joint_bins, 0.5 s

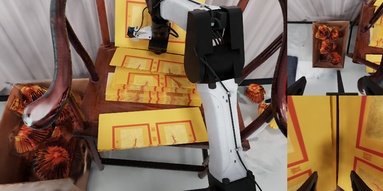R joints 10 138 121 -51 11 -66, 555 -170 66, 38 -13 -91, 88 -26 41, 58. L joints 13 78 98 -84 6 11, 279 277 314, 45 0 -89, 0 -100 0, 95. Camera -28 -23 562, 57 -10 -81, -11 -99 4

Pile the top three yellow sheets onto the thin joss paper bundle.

136 97 115 109 130 134 255 128 128 128 128 128 128 255
